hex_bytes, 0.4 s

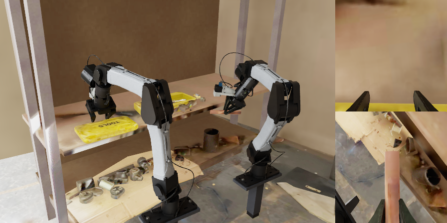R 265 494 1239, -52 84 14, 1 -15 99, 18. L -276 476 1106, -23 90 38, 86 0 51, 57. Camera 932, 0 37 93, 100 0 0

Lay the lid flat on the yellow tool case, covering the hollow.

C60ACD87185B89C484F2376C7F671580A8447B2628
